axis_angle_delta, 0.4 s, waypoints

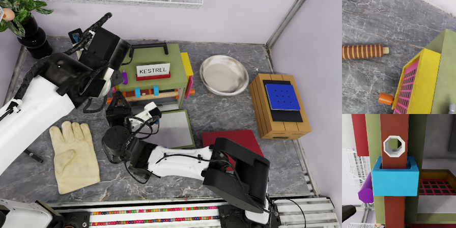R 338 114 194, 99 13 -2, -1 -1 -100, 12. L 373 155 252, 66 15 -73, 39 -90 17, 38. Camera 12 22 734, 44 -10 -89, -5 -99 9

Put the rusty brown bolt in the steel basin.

right position: -0.3 2.2 0.0; rotation: 0.39 -0.88 -0.27 0.7; gripper: 0.8
left position: 0.1 -0.1 0.0; rotation: 0.50 -0.26 0.82 0.4; gripper: 3.8
